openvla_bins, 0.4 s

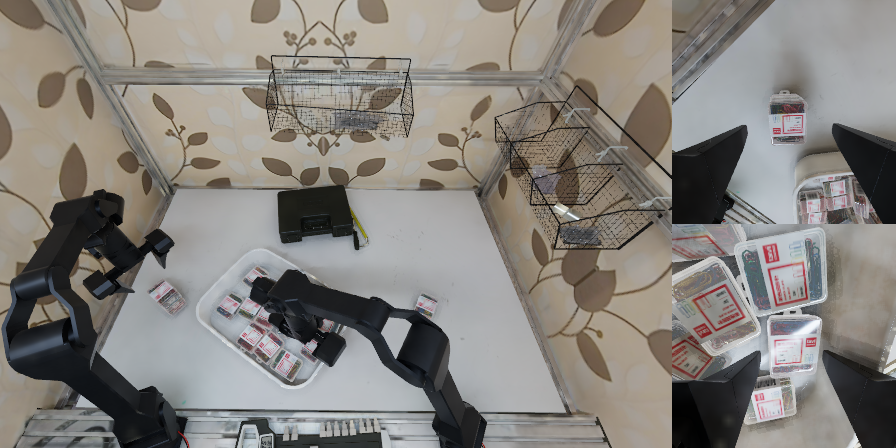R -60 291 730, 11 69 71, 81 35 -47, 59. L -468 132 751, 2 63 78, 61 -62 49, 79. Camera 791, 0 -64 -77

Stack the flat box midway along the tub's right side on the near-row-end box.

129 131 131 128 128 128 177 128 128 128 128 128 128 234
